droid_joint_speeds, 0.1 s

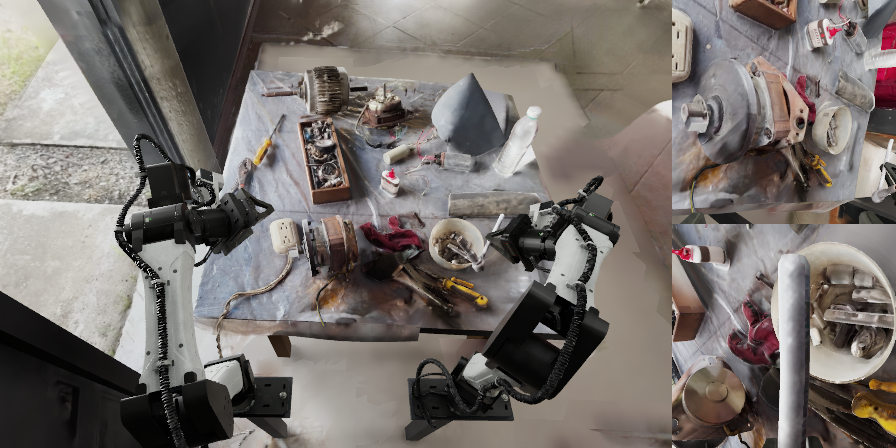R joints -37 82 65 -61 -43 8, 289 -306 155, 53 45 -72, -43 -59 -69, 13. L joints 14 65 72 -66 42 -25, 267 181 259, 54 -55 -64, 21 -64 74, 69. Camera -154 20 884, 55 1 -83, 1 -100 -1

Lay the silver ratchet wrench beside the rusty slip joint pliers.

[0.35, -0.18, -0.23, 0.31, -0.29, 0.51, 1.00, -0.04, -0.08, -0.23, 0.26, 0.25, -0.38, 0.28]
